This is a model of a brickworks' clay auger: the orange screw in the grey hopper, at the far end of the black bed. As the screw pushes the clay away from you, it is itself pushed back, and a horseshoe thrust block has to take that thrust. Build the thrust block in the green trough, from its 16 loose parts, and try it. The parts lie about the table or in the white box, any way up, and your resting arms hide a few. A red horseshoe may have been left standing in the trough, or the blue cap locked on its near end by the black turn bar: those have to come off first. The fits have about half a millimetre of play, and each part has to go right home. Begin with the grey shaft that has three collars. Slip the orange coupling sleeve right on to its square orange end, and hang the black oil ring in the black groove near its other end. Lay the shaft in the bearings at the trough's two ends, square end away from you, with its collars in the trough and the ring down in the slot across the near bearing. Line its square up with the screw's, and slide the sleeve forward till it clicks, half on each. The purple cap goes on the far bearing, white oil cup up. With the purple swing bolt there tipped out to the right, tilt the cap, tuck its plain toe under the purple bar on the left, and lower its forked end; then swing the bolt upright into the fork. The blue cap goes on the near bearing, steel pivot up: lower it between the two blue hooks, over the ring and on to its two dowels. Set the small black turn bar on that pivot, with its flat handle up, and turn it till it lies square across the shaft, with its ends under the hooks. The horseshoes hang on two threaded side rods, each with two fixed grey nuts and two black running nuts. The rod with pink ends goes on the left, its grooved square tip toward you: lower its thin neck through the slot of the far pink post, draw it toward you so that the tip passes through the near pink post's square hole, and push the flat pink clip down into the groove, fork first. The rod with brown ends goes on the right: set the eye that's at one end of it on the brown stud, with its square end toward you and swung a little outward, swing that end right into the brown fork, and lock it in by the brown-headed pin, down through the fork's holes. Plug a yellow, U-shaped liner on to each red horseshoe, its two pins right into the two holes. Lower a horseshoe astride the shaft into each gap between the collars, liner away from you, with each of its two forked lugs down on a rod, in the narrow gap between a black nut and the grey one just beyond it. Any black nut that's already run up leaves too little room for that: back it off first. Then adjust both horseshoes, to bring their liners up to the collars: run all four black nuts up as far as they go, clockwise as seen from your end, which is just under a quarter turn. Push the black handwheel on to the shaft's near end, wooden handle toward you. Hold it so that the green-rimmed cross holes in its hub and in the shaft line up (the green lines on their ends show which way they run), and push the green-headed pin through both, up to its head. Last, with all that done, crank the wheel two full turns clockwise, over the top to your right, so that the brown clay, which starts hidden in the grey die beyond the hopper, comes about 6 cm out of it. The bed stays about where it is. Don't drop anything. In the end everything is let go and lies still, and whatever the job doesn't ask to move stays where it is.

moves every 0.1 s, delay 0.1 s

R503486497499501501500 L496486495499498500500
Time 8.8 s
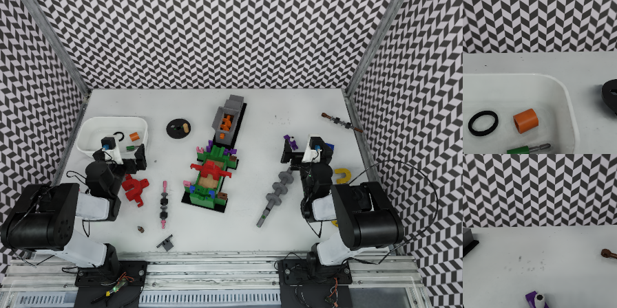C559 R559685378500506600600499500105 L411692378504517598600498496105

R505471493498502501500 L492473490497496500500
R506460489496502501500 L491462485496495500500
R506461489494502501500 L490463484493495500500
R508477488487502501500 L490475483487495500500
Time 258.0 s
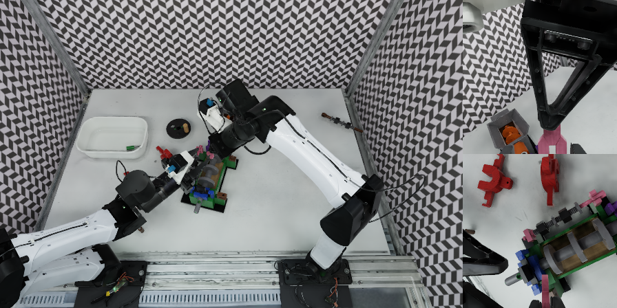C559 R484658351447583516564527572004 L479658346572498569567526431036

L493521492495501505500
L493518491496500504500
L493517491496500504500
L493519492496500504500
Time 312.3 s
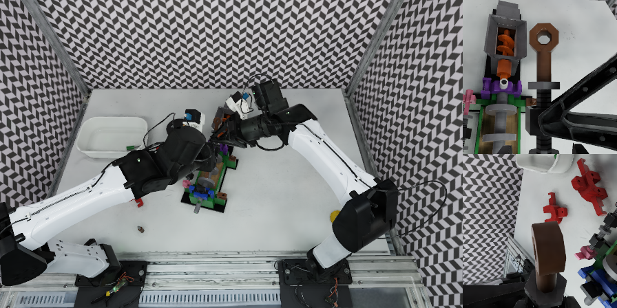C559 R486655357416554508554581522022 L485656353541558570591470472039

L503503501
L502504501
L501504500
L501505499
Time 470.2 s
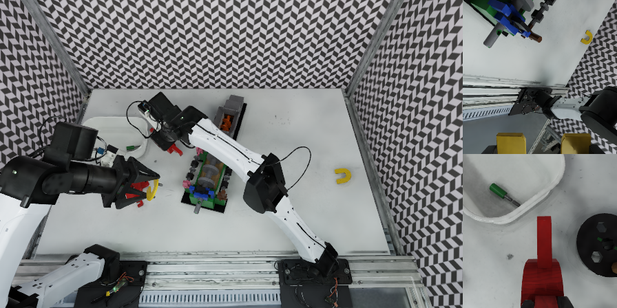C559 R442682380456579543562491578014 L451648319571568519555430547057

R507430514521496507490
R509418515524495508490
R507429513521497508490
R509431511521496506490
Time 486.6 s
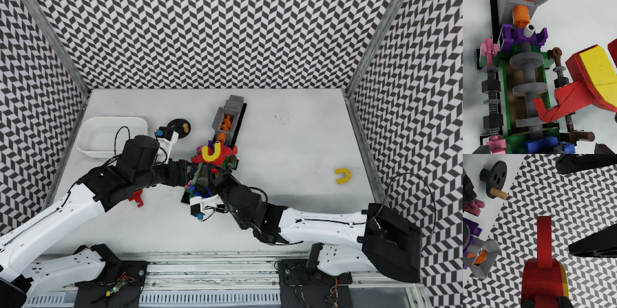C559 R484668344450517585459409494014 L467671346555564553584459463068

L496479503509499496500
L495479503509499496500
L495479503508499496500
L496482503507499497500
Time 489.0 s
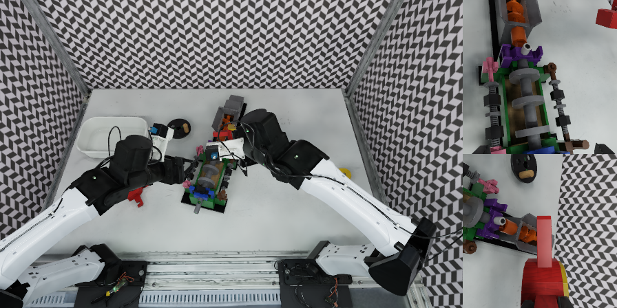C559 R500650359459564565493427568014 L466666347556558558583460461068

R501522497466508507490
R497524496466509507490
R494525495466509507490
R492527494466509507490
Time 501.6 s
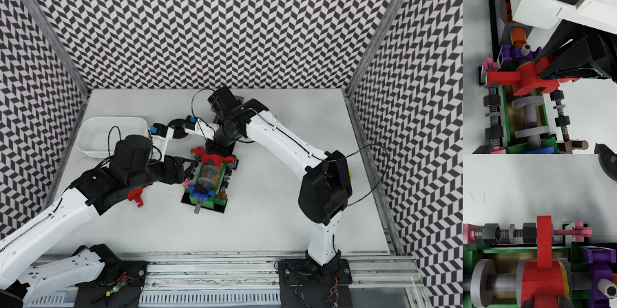C559 R480680365453587513526499597014 L466666347557558558582459461068

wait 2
R500501500
R500502500
R500503500
R500504500
R500504500
R500503500
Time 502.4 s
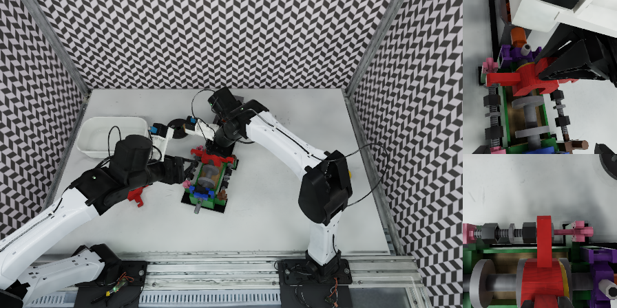C559 R481681364453587513526500597014 L466666347557558558582459461068

R500503500
R500503501
R500504501
R500505501
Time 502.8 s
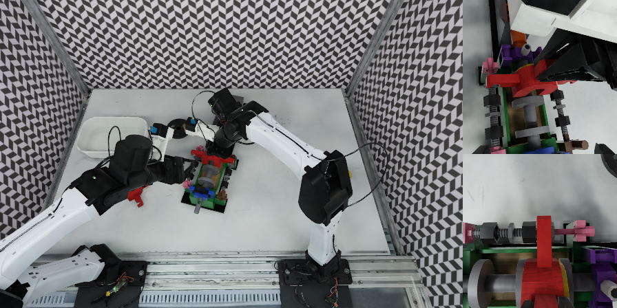C559 R481683364453587513526499597014 L466666347557558558582459461068

R500506500
R500506500
R500506501
R499505501
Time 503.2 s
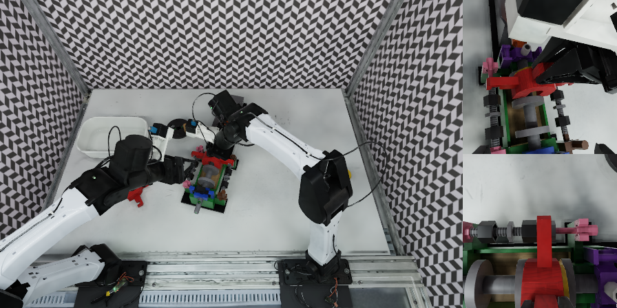C559 R481685364453587513525500597014 L466666347557558558582459461068

R499505501
R499506501
R499506501
R500506501
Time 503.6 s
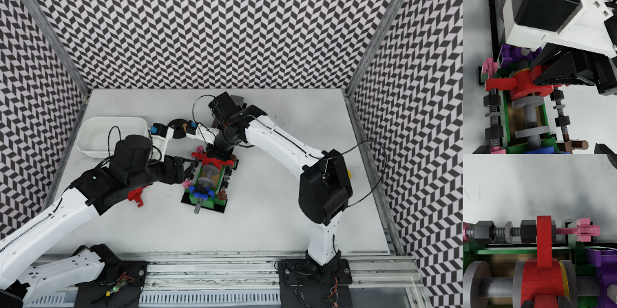C559 R481686364453587513525500597014 L466666347557558558582459461068

R500506501
R500505501
R500502501
hold
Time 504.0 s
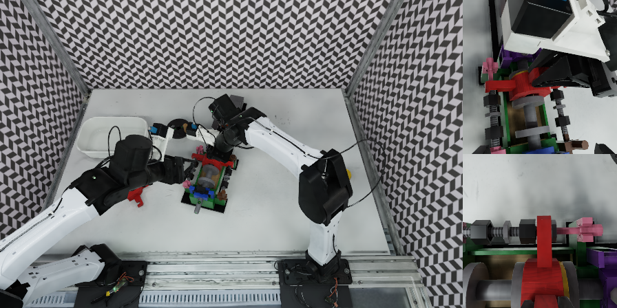C559 R481688364453587513525499597014 L466666347557558558582459461068

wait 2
R500502500
R500504500
R500506500
R500506500
R500506501
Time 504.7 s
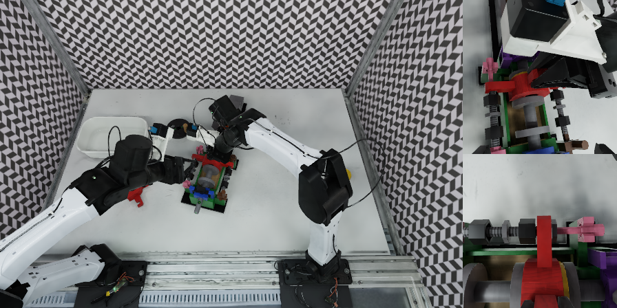C559 R481689364453587513525499597014 L466666347557558558582459461068

R500506501
R500506501
R500506501
R499506501
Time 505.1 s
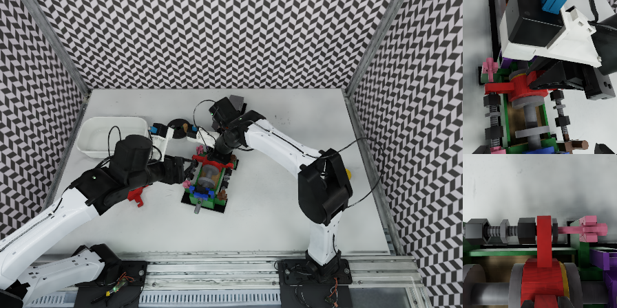C559 R481691364453587513525499597014 L466666347557558558582459461068

R499507501
R500507501
R500508501
R500508501
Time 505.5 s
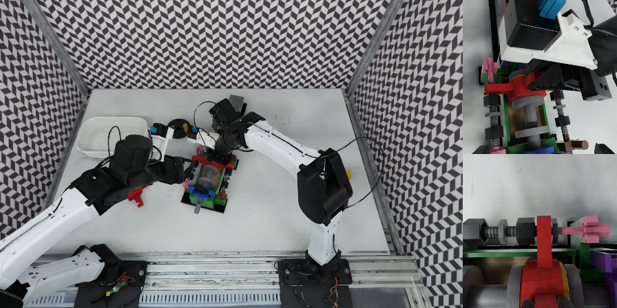C559 R481692364453587513525499597014 L466666347557558558582459461068

R499508501
R500507501
R500506501
R500505500
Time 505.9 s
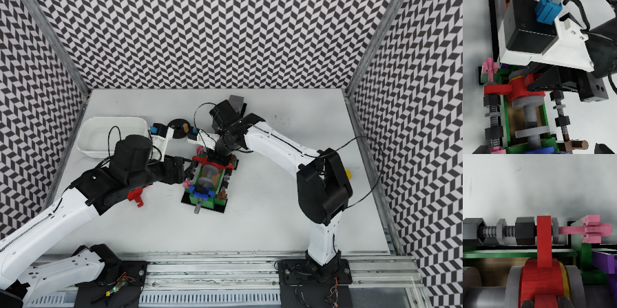C559 R480693364452587514525499597014 L466666347557558558582459461068

R500505500
R500505500
R500504500
R500503500
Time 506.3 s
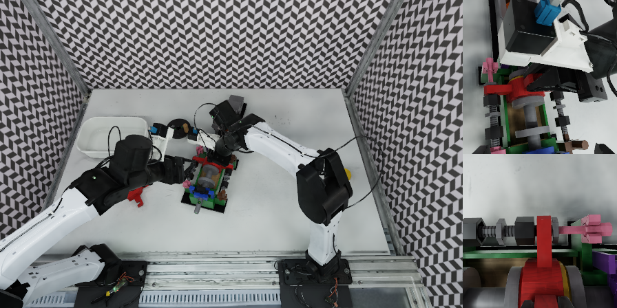C559 R480693365452587514525499597014 L466666347557558558582459461068

R500503500
R500503500
R500503500
R500503500
R500503500
R500503500
R500503500
R500503500
R500503500
R500503500
R500502500
R500502500
R500502500
R500502500
R500502500
R500502500
R500502500
R500502500
R500502500499500500514
R500502500499500499510
R500502500499500499508
hold
R502501499
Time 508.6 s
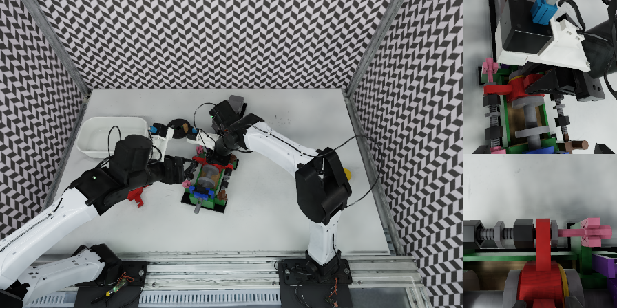C559 R480693365452587513525499597024 L466666347557558558582459461068

R502501499
R502501498
R502501499
R502501499
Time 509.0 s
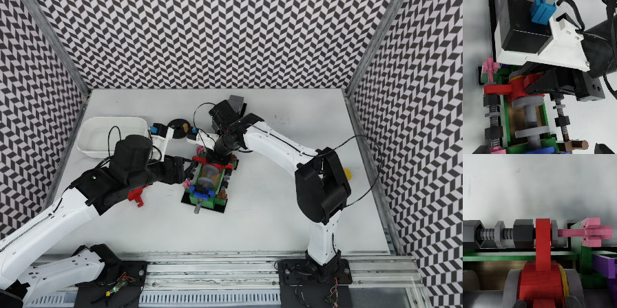C559 R480693365452587513525499597024 L466666347557558558582459461068

R502501499
R502501499
R502501499
R502501499
hold
R506486499501500500540 L492506500497503504514
R510472499501500501540 L483512500494507509514
R509469499502500501533 L483512500494507510508
R512460500504499502513 L482513497494511512500
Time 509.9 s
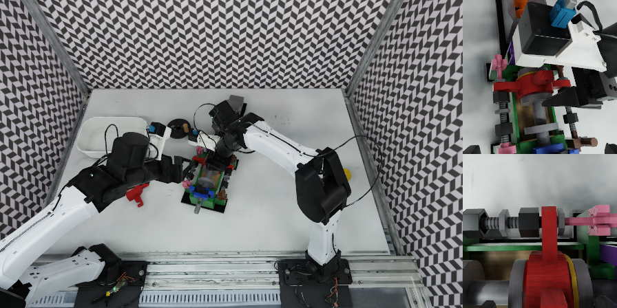C559 R482693363456589510525502597069 L461667349553563557585463462081

R520457501505499502507 L481516492493514513500
R533461500504498500500 L479516492493514513500
R541465499505498498500 L481515492493514512500
R545472497504497496500 L485514490493514510500
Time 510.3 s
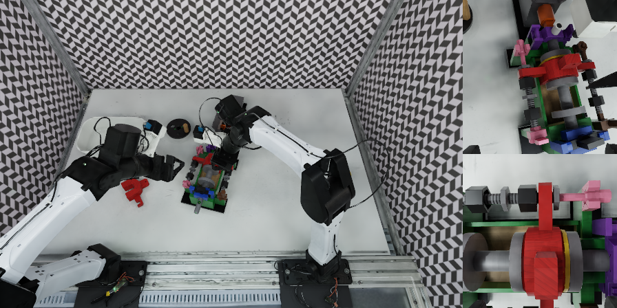C559 R491689363460591508526502597075 L454671349549572548585471457081

R534477496504496497500 L490510491495512507500
R535482495503495496500 L489509491495511507500
R538485494503495495500 L487509492494512508500
R545485494503495495500 L484509494494512509500
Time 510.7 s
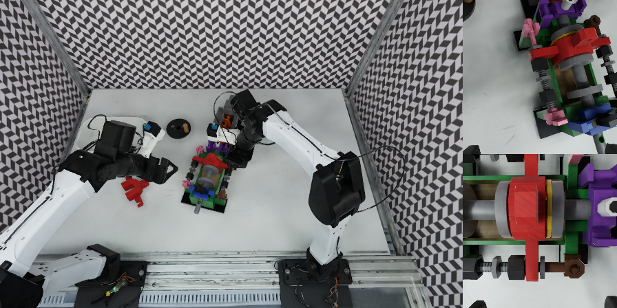C559 R502687363466594507523501597075 L449674348547578541584476451081

R549485494503495494500 L482510494493512510500
R549487494503495494500 L482511491493512510500
R547489493502494493500 L481511491493512510500
R547491492502494493500 L480511491493512511500
